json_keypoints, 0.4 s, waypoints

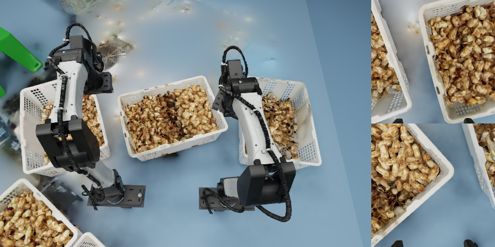R 282 -192 405, 36 -6 -93, -39 -92 -9, 49. L 343 266 410, 32 -3 -95, 9 -99 7, 49. Camera -162 -36 1075, 49 -1 -87, 3 -100 2
{"right": {"points": [238.7, -183.9, 516.6, 295.1, -159.9, 407.8, 268.1, -223.3, 401.9]}, "left": {"points": [304.3, 270.0, 523.9, 346.1, 231.7, 412.6, 339.6, 300.4, 408.0]}}

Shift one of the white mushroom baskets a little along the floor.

{"right": {"points": [265.5, -104.1, 383.8, 326.7, -101.1, 275.2, 268.7, -133.5, 262.7]}, "left": {"points": [413.3, 286.7, 384.2, 435.8, 244.0, 269.1, 417.3, 309.6, 261.6]}}
